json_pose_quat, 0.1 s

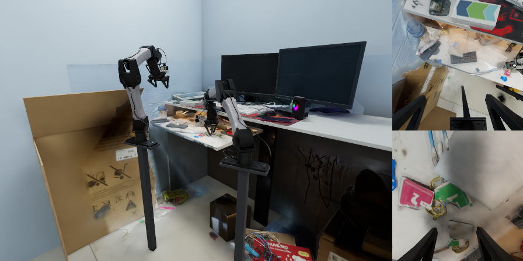R 349 14 18, -1 -1 -100, 99 11 -1, 63. L 282 354 317, 48 2 -88, -2 -100 -3, 92. Camera -828 -527 450, 83 46 -31, 48 -88 -2
{"right": {"position": [0.349, 0.014, 0.018], "rotation": [0.001, 0.665, 0.746, -0.009], "gripper": 0.063}, "left": {"position": [0.282, 0.354, 0.317], "rotation": [0.012, -0.969, 0.012, -0.247], "gripper": 0.092}}

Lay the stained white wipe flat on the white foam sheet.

{"right": {"position": [0.350, 0.014, 0.008], "rotation": [0.002, 0.665, 0.747, -0.007], "gripper": 0.064}}
